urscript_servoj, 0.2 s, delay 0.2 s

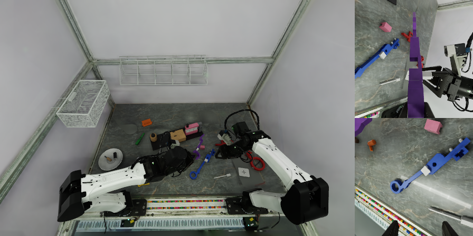R joints 12 72 56 -63 -26 2, 214 -186 147, 7 47 -88, 23 -87 -44, 49. L joints -66 69 50 -13 -11 -89, 180 -31 220, 50 -68 -53, 22 -49 84, 16. Camera -114 58 871, 64 -2 -77, -2 -100 1
servoj([0.2110, 1.2650, 0.9845, -1.1066, -0.4609, 0.0270]) # right
rq_move(122) # right
servoj([-1.1575, 1.2127, 0.8697, -0.2193, -0.1882, -1.5616]) # left
rq_move(211) # left

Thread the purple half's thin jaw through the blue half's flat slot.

servoj([0.0818, 1.1598, 0.7495, -0.8168, -0.5145, -0.4177]) # right
rq_move(119) # right
rq_move(245) # left
